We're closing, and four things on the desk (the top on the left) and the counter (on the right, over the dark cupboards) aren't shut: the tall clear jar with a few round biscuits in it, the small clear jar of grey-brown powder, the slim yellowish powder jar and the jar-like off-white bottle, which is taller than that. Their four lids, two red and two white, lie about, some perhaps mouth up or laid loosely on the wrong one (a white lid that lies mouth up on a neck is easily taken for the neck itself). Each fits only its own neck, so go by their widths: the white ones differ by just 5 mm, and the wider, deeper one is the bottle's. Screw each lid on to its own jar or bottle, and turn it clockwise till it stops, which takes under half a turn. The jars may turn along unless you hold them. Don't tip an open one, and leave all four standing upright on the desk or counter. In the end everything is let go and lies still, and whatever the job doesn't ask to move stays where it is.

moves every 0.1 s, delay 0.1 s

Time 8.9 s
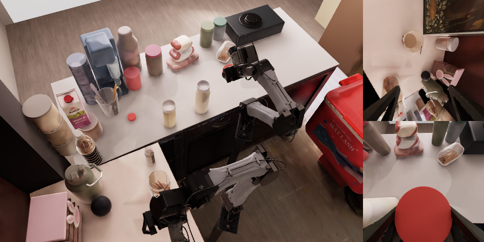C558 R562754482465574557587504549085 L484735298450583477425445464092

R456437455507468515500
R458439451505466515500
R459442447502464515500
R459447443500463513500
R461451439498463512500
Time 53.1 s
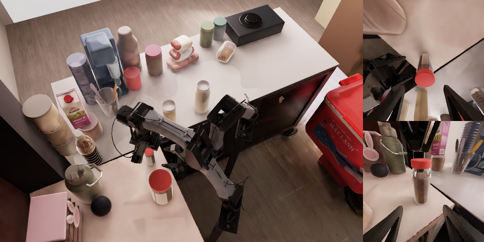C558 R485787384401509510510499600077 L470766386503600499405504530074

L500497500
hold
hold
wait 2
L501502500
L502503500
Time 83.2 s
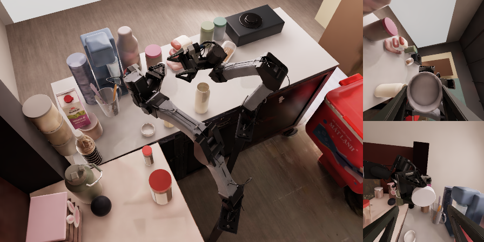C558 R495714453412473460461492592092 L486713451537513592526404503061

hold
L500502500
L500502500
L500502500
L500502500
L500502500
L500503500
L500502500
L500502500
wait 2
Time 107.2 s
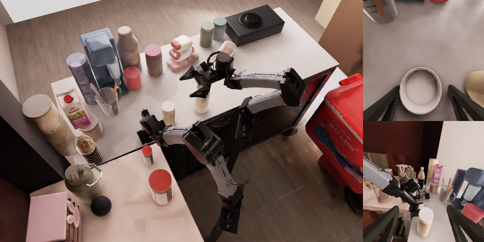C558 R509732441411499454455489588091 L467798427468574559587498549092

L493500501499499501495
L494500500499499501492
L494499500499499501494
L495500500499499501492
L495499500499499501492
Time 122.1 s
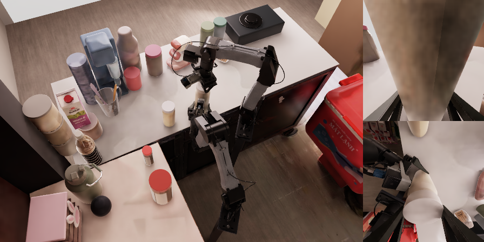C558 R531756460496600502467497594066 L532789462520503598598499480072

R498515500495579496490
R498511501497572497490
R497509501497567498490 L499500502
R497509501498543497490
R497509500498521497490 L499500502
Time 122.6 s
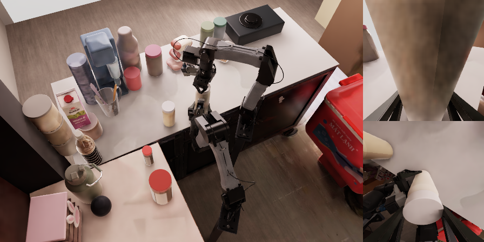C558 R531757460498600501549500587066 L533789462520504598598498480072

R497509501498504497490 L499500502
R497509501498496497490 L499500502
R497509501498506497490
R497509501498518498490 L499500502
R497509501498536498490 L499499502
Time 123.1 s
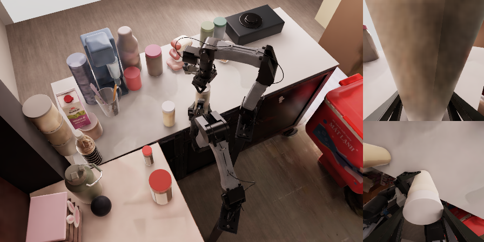C558 R531757460498600501557500582066 L533789462520504598598498480072

R497509501498551498490 L499499502
R497509501497560498490 L499499501
R496509501497565498490 L498499501
R496509501498568499490 L498499501
R495509502498570499490 L498499501
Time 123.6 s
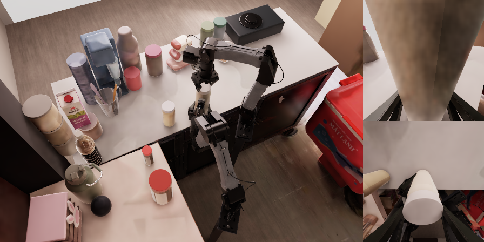C558 R532757460500600502592499540066 L533789462521504598598499479072

R495509502498570499490 L498500501
R495509501497569499490 L498500501
R494509501497563499490
R494509501498557500490
R493509502498542500490 L498500500
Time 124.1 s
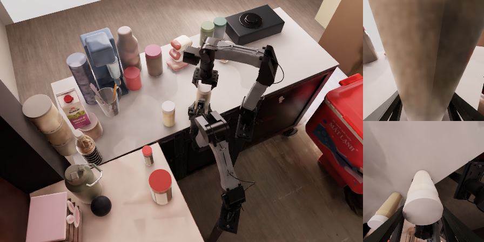C558 R533757460502600502597499474066 L533789462522503598598499478073

R493509502498531500490 L497501500
R493509502498522500490 L497502499
R493509502498519499490 L497502499
R493509502498517499490 L497502499
R493508502498517500490 L497502499
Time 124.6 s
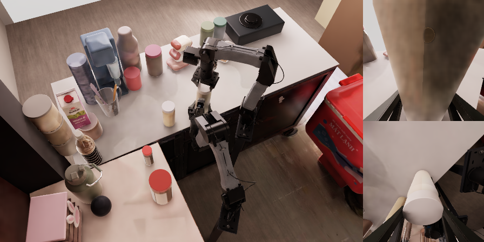C558 R533757460502600502591499458066 L534789462522503597597497478073

R493508502498516500490 L497502499
R493508502498515500490 L498502499
R493508502498514499490 L498502499
R493508502498513499490 L498502499
R493508502498513500490 L498502499
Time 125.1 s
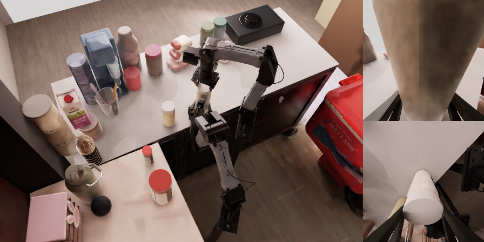C558 R533757460502600502589499455066 L533788462522503597597498478073

R493508502498512500490 L498502499
R494508502498512499490 L498502499
R497504501498512499506 L498502499500499500520
R500500500498511500500 L498502499500499500520
R500500500498508500515 L502503498499502500510
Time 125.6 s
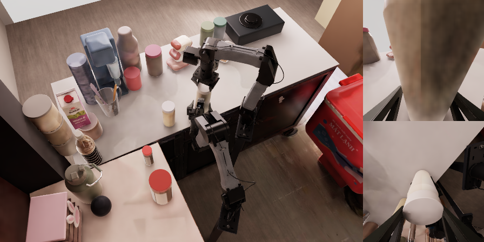C558 R533757461502600502586499450066 L532788463518502598598499482086

R499501499498504500515 L507504496498505500500
R499501500498503499509 L507503491498506501500
L506502486497505501500
R500496502 L503498479497505501500
R499491502 L500491474497505502500
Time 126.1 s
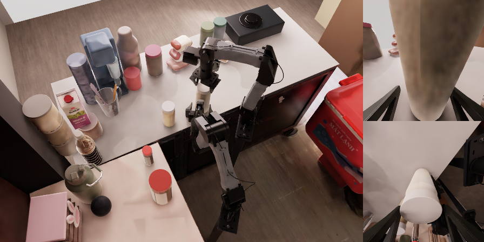C558 R533758460502600500584498445080 L531791460516505599599497484091

R498482502 L498484468498506503500
R495474503 L498482464498506503500
R494462504504500509512 L501478466497507504500
R494453504506500516512 L504476470497508504500
R497454503507500518506 L507470475498508506500
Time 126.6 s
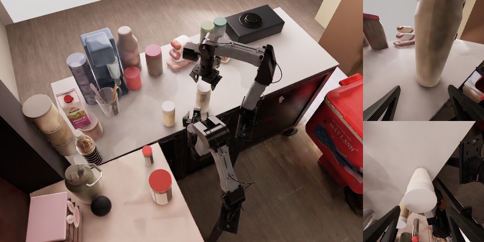C558 R533751460501600500584499445089 L528790447515515598599493486091

R501457502507500518500 L507469478497508506500
R503468501505500513500 L508468481497508506500
R504477500504500509500 L508466483498507507500
R505486500503500506500 L509467485498507507500
R507490499502500505500 L509468486498507507500
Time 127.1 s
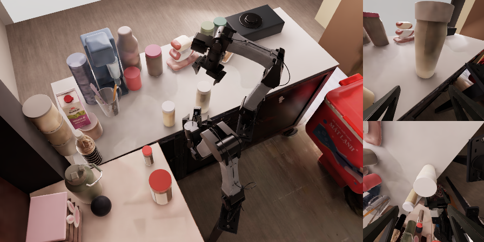C558 R533740460485599506582516445092 L528783438517528595599492485091

R508494499501500502500 L508469488499507507500
R509500498 L507469490500506507500
R509504498500500498500 L506470494501506507500
R509505498 L504470497502505506500
R506501499 L501473501505505506500
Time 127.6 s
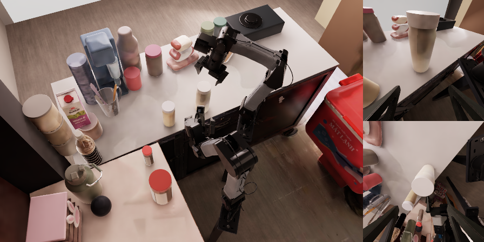C558 R535740459484598506582517445092 L530778433518539590598493483091

R505499500 L500475504507504506500
R503498500 L500480504506504504500
R503498500 L500481504506504503500
R503497500 L500480504506504503500
R503497500 L501480504506504503500
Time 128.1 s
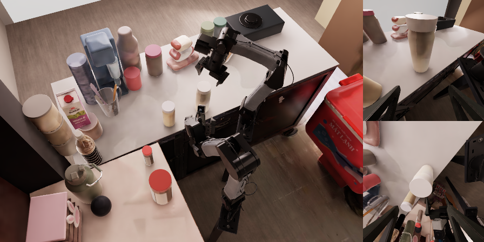C558 R536741459484599506582516445092 L530776432518539590598495483091

R503498501 L502482503505504503500
R502499501 L503488502503504502500
L502495501502503500500
hold
hold
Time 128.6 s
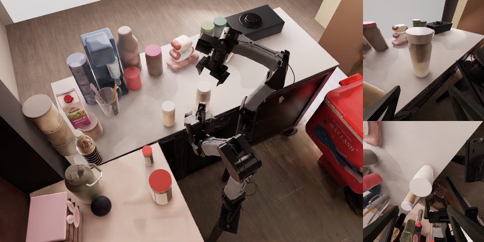C558 R536740458483598506582518445092 L530771433520535592598499479091

hold
hold
L500502500
L500502500
L500502500
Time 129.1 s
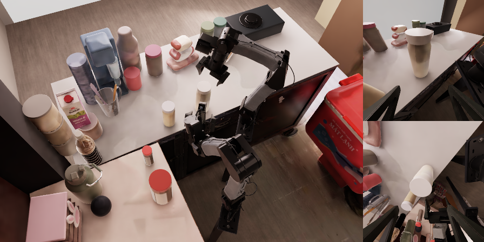C558 R537740459483598507582517445092 L531770433521534592598499478091

L499503500
L500503500
L500503500
L500503499
L500503499
L500503499
L500503499
L500503499
L500503500
L500503500
L500502499
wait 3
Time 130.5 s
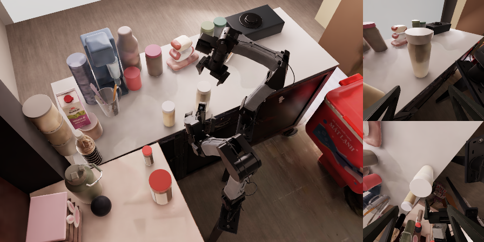C558 R537740459484598507582518446092 L530771433521534592598499478091

hold
hold
hold
hold
hold
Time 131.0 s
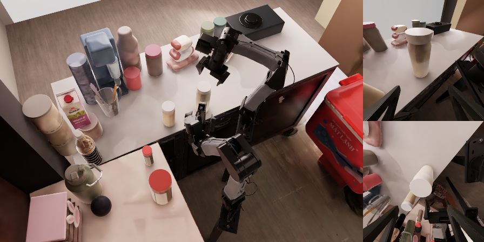C558 R537740459484598507582518446092 L530771433521534592598499478091

done
